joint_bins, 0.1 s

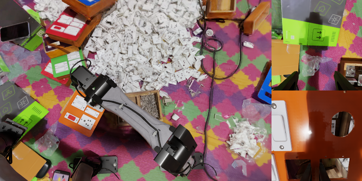R joints 49 116 105 -65 -4 -13, 283 150 136, 9 23 -97, 88 -47 -3, 13. L joints 58 73 70 -62 0 -1, 150 448 202, 21 36 -91, 86 -51 0, 65. Camera 149 7 769, 25 -1 -97, -4 -100 0

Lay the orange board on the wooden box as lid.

130 140 142 127 130 134 0 128 128 128 128 128 128 179
